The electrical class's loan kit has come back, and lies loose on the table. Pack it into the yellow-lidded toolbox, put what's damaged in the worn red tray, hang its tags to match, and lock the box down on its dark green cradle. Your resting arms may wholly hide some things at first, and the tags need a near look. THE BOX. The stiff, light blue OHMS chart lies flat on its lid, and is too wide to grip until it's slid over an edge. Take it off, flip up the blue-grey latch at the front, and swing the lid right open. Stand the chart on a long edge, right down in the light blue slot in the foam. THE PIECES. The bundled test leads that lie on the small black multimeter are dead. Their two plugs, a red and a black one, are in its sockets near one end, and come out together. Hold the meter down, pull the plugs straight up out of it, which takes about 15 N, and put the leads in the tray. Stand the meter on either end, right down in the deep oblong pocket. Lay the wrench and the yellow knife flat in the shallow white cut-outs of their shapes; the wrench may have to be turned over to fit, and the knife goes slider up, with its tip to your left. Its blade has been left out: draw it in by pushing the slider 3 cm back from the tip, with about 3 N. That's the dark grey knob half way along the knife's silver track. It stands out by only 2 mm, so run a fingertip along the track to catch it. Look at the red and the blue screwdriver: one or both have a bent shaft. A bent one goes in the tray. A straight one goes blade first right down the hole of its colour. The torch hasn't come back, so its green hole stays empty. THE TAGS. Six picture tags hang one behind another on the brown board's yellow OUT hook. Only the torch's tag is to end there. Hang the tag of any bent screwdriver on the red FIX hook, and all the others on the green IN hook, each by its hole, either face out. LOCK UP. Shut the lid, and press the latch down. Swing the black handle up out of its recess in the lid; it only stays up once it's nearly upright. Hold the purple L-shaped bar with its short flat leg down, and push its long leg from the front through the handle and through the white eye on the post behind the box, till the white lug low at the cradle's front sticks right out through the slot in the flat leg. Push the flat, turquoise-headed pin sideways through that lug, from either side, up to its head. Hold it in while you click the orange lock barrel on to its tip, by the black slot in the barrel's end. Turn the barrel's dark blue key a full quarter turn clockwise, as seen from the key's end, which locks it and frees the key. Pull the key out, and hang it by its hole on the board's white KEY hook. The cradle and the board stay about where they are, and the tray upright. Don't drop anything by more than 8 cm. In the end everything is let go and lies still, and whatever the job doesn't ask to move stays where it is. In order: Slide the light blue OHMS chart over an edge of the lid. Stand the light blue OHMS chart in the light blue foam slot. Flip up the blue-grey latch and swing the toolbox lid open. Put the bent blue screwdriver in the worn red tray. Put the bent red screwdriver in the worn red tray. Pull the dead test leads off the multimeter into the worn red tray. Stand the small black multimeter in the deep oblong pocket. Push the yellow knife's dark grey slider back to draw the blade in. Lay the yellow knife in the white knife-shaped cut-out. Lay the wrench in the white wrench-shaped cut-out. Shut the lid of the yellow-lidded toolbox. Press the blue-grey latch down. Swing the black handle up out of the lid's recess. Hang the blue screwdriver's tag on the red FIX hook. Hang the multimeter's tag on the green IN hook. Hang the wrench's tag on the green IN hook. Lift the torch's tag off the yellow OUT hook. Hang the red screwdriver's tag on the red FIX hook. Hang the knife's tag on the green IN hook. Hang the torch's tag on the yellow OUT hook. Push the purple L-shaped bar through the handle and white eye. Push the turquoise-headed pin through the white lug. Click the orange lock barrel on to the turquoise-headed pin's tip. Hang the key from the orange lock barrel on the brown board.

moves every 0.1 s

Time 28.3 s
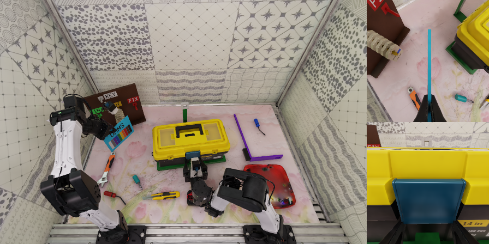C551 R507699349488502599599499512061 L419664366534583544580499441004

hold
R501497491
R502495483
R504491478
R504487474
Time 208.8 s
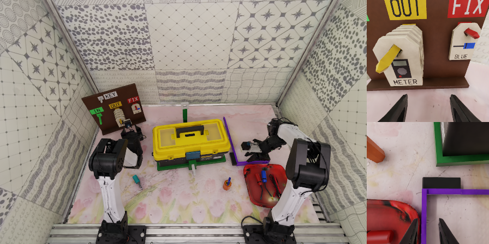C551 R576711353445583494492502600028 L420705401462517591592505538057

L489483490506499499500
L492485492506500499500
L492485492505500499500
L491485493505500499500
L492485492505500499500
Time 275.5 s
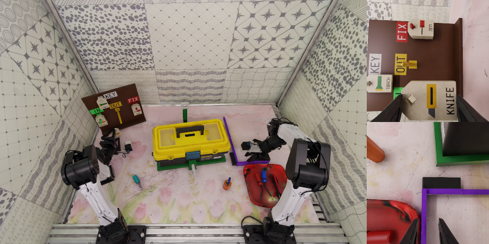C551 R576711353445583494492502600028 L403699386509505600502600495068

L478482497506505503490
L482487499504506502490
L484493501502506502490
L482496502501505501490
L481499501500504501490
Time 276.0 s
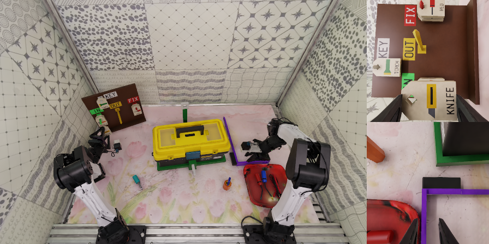C551 R576711353445583494492502600028 L392695386510500599500600500068

L490501500499504500490
L496501504499504500490
L499501507500503500490
L499501509
L499501509
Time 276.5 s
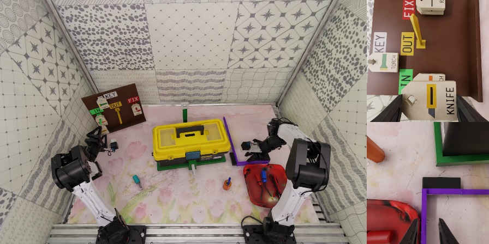C551 R576711353445583494492502600028 L388695388511501599501600499068

L500500508
L499499508
L499499508
L500499506
L501500504
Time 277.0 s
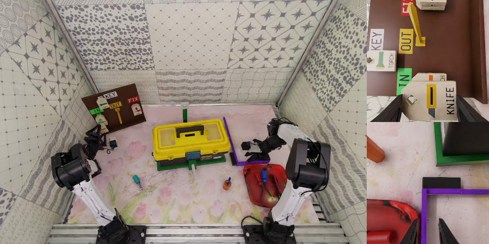C551 R576711353445583494492502600028 L387695390511501599501600499068

L502500502
L502500501
L502499501
L502498501
L502498501
L502499501
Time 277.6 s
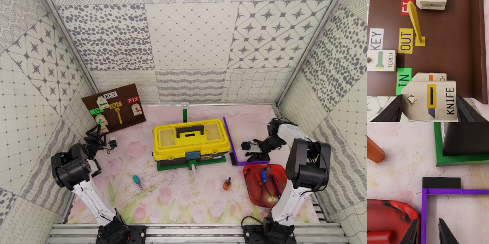C551 R576711353445583494492502600028 L386695391511501599501600499068

L502499501
L502500500
L502500500
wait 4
L501501501
L503502502500501501490
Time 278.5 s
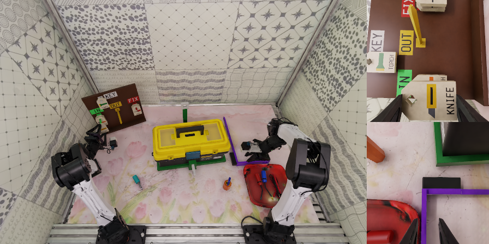C551 R576711353445583494492502600028 L387695391513501599501600499068

L503501502
hold
hold
L499498501
L499498501
hold
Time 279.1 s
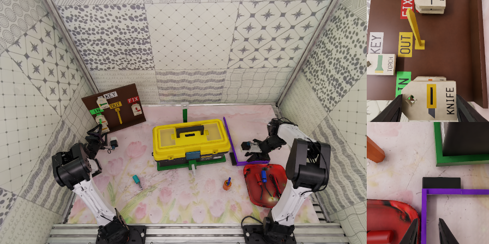C551 R576711353445583494492502600028 L388695391513501599500600499068

hold
hold
hold
L498500502
L497500504
L497500504
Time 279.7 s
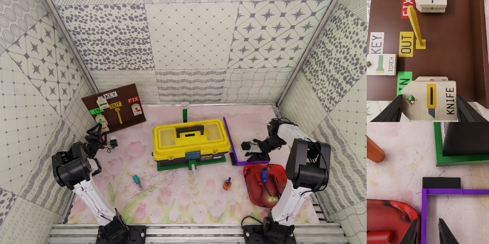C551 R576711353445583494492502600028 L387694392513500599499600500068

L498502502
L500503500
L500503500
L500503500
L500503500
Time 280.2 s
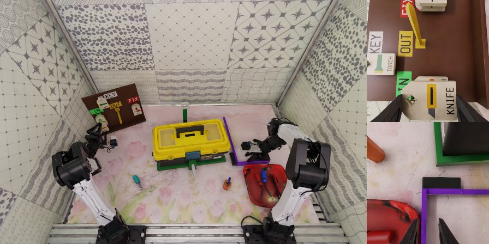C551 R576711353445583494492502600028 L387695393513500599499600500068

hold
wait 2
L499500502
L498499505
L497499505
L498500503
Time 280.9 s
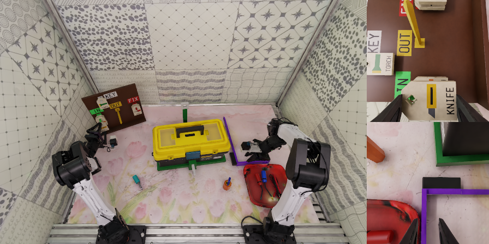C551 R576711353445583494492502600028 L387695394514500599499600500068

hold
hold
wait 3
L498500505
L496500508
L495499511
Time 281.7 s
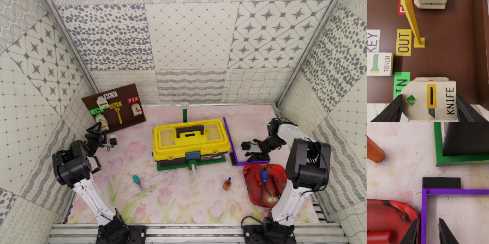C551 R576711353445583494492502600028 L386695395514500599499600500068

L496500507
L497500506
L497501507
L496500509
L496500509500499501490
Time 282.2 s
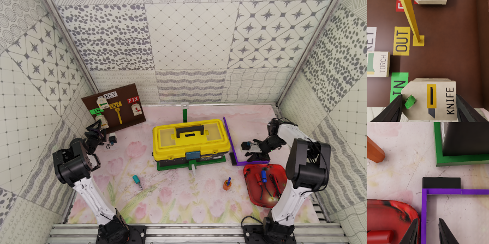C551 R576711353445583494492502600028 L385695398514500599499600500068

L497500506
L498501503
L498501501
L498501501
L498501501
L498501501
hold
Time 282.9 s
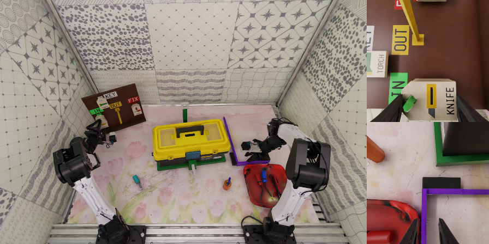C551 R576711353445583494492502600028 L384695399514501599499600500068

hold
hold
hold
hold
L500499500500500499516
L500500500500500499516
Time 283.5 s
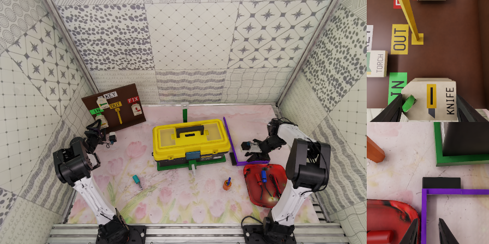C551 R576711353445583494492502600028 L384695399514501599499600499075

L500499500500500500515
hold
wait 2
L503500488
L505500476
L507497470501498494500
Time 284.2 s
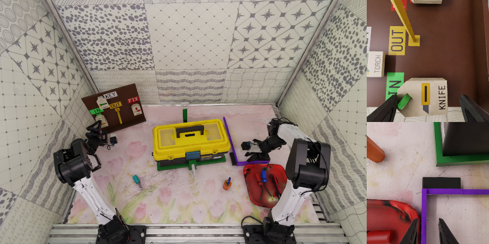C551 R576711353445583494492502600028 L386698397513503599500600497083

L507487471502497489500
L504478478505495484476
L502473484506493480476
L501470487507491478487
L502470488507491476500
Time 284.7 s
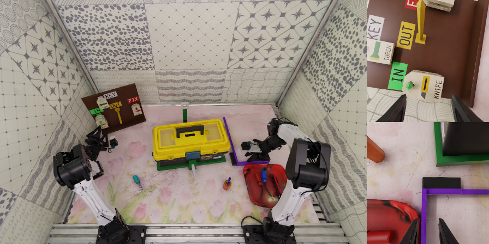C551 R576711353445583494492502600028 L388697389506501600522598498060

L503470489507491475500
L503470489507491475500
L501471490506490475500
L501472491506490474500
L501474494506490474500
